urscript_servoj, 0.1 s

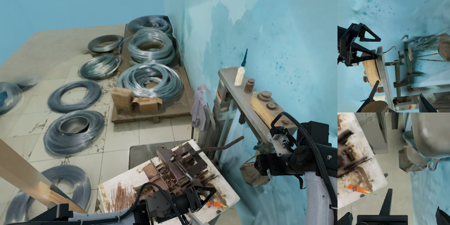R joints -23 65 91 -91 -11 -21, 199 -359 298, 46 1 -89, 0 -100 -1, 92. L joints -73 89 45 41 2 96, 136 -146 245, 27 -96 -4, 10 7 -99, 51. Camera -87 -15 865, 71 -1 -71, -5 -100 -3
servoj([-0.4052, 1.1361, 1.5951, -1.5944, -0.1898, -0.3579]) # right
rq_move(0) # right
servoj([-1.2760, 1.5455, 0.7894, 0.7081, 0.0306, 1.6835]) # left
rq_move(115) # left

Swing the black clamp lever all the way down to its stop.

servoj([-1.2762, 1.4351, 0.7185, 0.6532, 0.0509, 1.6238]) # left
rq_move(76) # left
